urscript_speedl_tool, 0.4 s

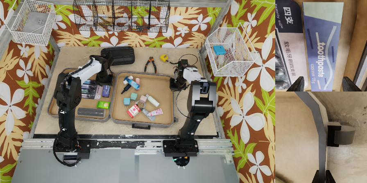R 252 906 504, -15 99 7, 98 15 -8, 9. L -189 899 528, 0 100 0, 100 0 -8, 57. Camera 958, 2 88 47, 100 -2 0

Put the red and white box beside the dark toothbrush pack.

speedl(in_tool([0.000, 0.000, 0.000, 0.00, 0.00, 0.00]), a=5) # right
rq_move(242) # right
speedl(in_tool([-0.075, 0.095, -0.060, -0.06, 0.19, 0.39]), a=5) # left
rq_move(95) # left
